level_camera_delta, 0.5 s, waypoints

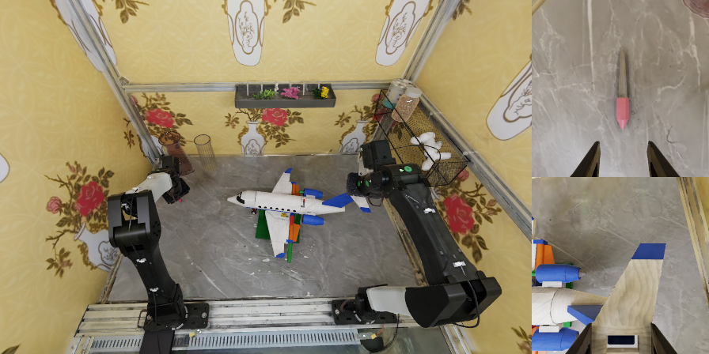R 297 573 430, 6 86 51, 99 2 -14, 47. L -392 782 547, -25 91 32, 72 -5 69, 40. Camera 849, 0 77 64, 100 0 0

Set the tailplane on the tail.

R498505499500499500486 L500500500501501500501
